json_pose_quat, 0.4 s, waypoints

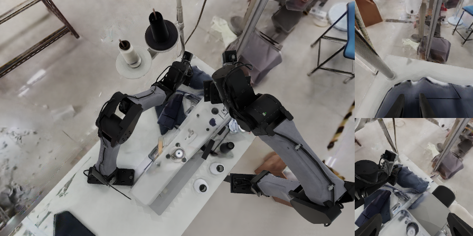R 327 -110 306, 70 10 -71, 14 -99 1, 90. L 511 0 57, 77 -37 -52, -44 -90 0, 22. Camera 48 5 890, 25 4 -97, 5 -100 -2
{"right": {"position": [0.327, -0.110, 0.306], "rotation": [0.023, -0.921, -0.068, -0.382], "gripper": 0.090}, "left": {"position": [0.511, 0.000, 0.057], "rotation": [0.108, 0.849, -0.196, 0.478], "gripper": 0.022}}

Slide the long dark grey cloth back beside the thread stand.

{"left": {"position": [0.490, 0.011, 0.051], "rotation": [0.071, 0.872, -0.140, 0.464], "gripper": 0.021}}
